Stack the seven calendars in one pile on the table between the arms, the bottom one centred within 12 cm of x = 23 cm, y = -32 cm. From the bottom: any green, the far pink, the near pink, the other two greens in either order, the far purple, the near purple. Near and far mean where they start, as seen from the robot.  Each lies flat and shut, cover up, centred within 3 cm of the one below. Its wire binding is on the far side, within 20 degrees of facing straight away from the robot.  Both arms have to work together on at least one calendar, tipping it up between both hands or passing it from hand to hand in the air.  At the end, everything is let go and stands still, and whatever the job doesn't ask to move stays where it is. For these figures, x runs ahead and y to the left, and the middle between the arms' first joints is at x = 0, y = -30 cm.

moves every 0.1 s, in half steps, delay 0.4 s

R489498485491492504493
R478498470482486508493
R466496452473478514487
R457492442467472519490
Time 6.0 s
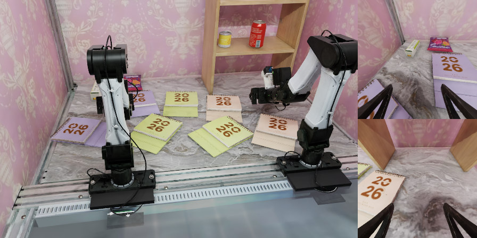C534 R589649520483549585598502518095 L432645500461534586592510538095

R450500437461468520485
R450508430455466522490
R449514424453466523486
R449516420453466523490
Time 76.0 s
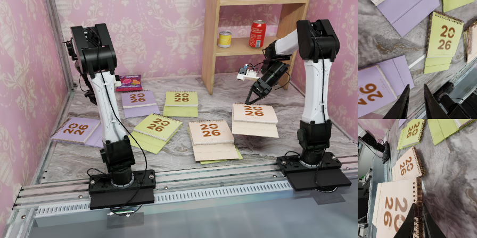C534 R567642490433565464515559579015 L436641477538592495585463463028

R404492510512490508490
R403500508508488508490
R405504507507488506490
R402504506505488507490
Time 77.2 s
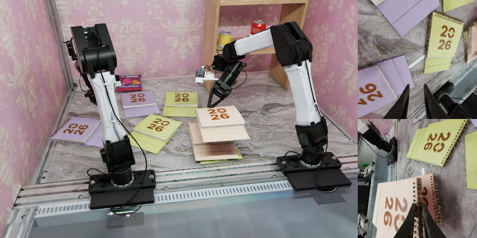C534 R529640481446567449496558581015 L436641477538592495585463463028

R484548514509500511490
R484548514511500510490
R482544514511500510490
R481542517513500510490
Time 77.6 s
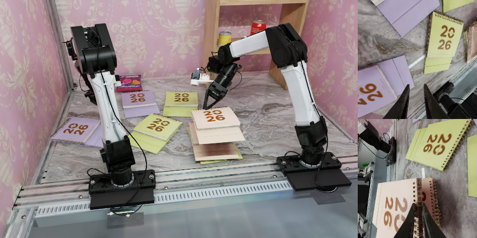C534 R525642481447567448495559581015 L436641477538592495585463463028

R481540517513500510490
R483540516513498510490
R484536514512498508490
R484532514512498508490
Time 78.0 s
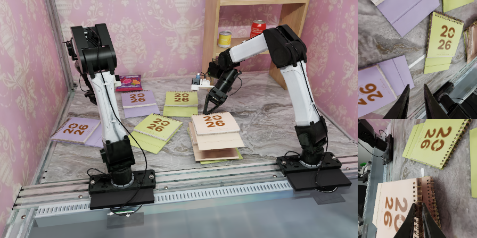C534 R525648481446567449495558581015 L436641477538592495585463463028

R486528513510498507490
R486524513510498507490
R486520513509498505514
R487518510509498505507
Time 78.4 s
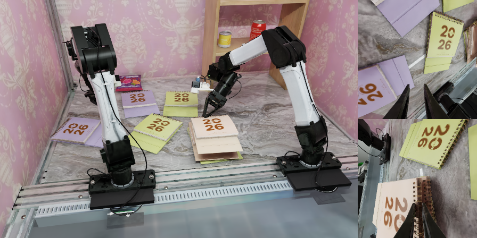C534 R525652481445567451495556583015 L436641477538592495585463463028

R487518510509498505505
R487518510509498505500
R489518509509498505500
R491516510509498505500
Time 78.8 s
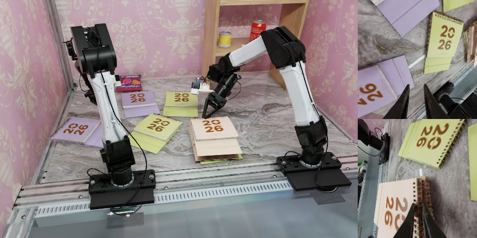C534 R525653482444567451495556583021 L436641477538592495585463463028

R495510509506498504500
R497502508505500502508
R498498505504500500508
R503482507
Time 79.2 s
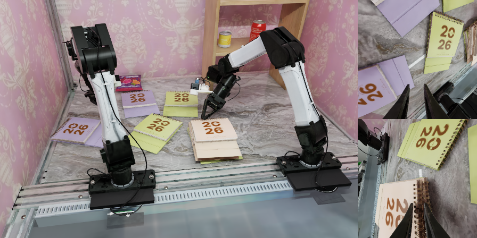C534 R524654482444567452494555583022 L436641477538592495585463463028

R510468507
R513448510
R514432511
R511438510
